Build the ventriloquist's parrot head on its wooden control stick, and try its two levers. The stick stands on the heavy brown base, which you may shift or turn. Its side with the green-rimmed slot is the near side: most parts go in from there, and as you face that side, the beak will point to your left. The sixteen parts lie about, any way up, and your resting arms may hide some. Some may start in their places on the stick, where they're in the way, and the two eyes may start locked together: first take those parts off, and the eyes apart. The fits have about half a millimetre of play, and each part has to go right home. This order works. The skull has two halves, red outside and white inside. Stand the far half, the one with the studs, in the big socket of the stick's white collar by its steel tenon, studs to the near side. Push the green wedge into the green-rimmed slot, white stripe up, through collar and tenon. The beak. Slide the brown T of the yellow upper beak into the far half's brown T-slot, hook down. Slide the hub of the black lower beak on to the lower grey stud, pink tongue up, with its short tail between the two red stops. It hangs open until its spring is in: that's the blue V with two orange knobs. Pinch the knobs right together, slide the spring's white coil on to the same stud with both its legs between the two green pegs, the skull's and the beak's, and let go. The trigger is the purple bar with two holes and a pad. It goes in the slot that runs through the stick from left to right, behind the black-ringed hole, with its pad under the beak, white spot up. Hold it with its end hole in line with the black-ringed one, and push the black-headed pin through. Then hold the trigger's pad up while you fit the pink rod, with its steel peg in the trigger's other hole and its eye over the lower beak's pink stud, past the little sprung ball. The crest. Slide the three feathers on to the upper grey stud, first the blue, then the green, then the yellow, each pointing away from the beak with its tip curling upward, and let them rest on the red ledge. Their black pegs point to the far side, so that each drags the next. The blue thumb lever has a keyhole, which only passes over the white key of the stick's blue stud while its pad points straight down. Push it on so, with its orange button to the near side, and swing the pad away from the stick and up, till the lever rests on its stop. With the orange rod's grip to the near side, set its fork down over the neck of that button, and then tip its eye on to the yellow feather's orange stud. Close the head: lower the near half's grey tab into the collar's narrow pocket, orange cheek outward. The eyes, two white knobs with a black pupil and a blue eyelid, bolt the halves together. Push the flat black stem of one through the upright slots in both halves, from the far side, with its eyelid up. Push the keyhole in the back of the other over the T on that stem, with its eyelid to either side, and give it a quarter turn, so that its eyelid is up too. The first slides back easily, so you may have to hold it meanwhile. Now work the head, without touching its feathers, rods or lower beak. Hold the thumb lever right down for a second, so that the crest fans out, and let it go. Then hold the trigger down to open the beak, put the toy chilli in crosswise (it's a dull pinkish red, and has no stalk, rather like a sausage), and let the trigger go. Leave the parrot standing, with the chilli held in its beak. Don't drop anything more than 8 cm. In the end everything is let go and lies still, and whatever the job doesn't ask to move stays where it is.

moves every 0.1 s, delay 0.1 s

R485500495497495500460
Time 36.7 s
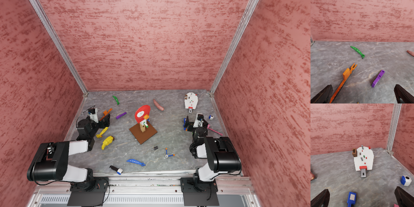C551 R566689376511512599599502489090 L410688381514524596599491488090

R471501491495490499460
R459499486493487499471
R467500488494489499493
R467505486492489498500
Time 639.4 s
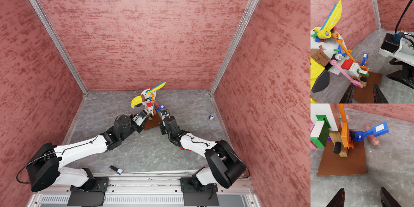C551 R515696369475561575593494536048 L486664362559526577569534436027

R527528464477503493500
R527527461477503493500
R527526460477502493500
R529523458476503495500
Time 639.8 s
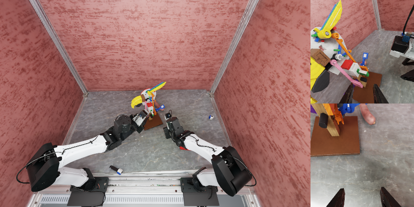C551 R522700362481573566594494534048 L486664362559526577569534436027

R532521456475504496500
R526518462478504498500
R526517461478504499500
R527516459476505500500
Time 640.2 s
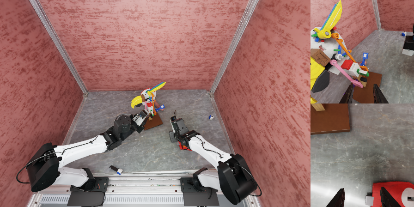C551 R531703353486584552595497530048 L486664362559526577569534436027

R522513465480504500500
R522511470482504500500
R521508477485504500500
R522506482488504500500
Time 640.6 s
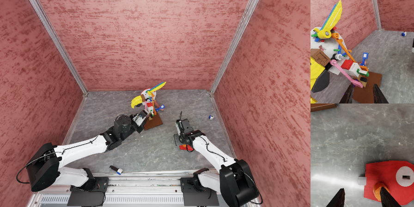C551 R540706344489592538597503522048 L486664362559526577569534436027

R518505484490503500500
R513504486491501500500
R511504487492500500500
R509504488492500500500
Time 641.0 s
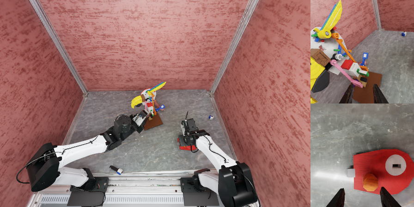C551 R546707341491594532599504516048 L486664362559526577569534436027

R508504489493499500500
R507503490493499500500
R507503490493499500500
R506503490493500500500
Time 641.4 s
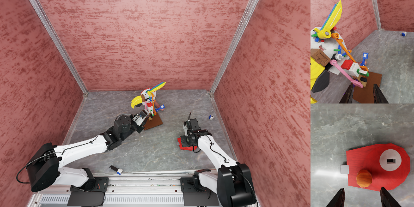C551 R550708340492595529599505513048 L486664362559526577569534436027

R503503492494499500500
R501502493495499500500
R499501494496498500500
R499501495496498501500
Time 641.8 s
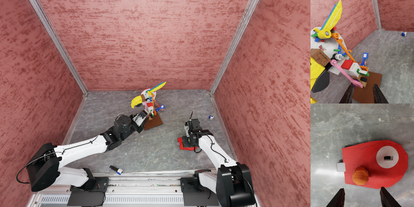C551 R551708339492596527599505512048 L486664362559526577569534436027

R499501495496498501500
R499501495496499500500
R498501496496499500500
R498500498
